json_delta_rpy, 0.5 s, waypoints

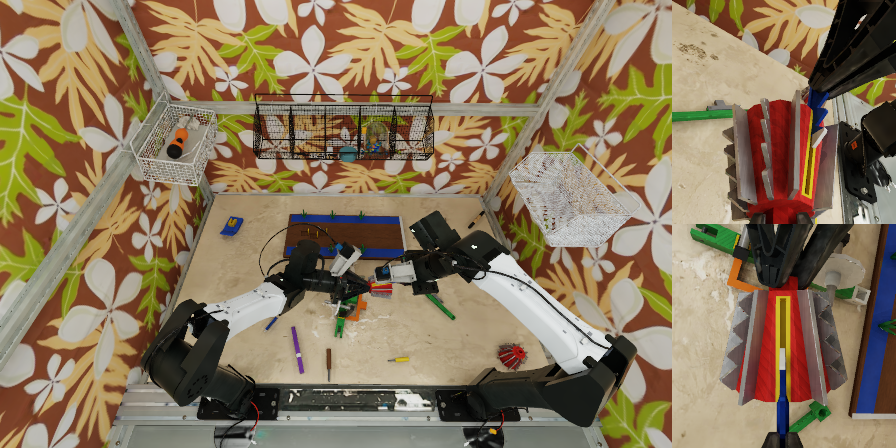R 241 -104 221, 22 36 -91, 95 13 28, 4. L 242 -15 183, 1 -97 -26, -87 -14 48, 16. Camera -109 64 874, 63 0 -78, 0 -100 1

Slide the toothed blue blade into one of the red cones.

{"right": {"position": {"x": -0.1, "y": 14.0, "z": -4.0}, "rotation": {"roll": 0.1, "pitch": 0.3, "yaw": -0.6}, "grip": 0.00}, "left": {"position": {"x": 0.8, "y": 0.8, "z": -0.2}, "rotation": {"roll": 0.2, "pitch": 0.3, "yaw": 0.0}, "grip": 0.00}}
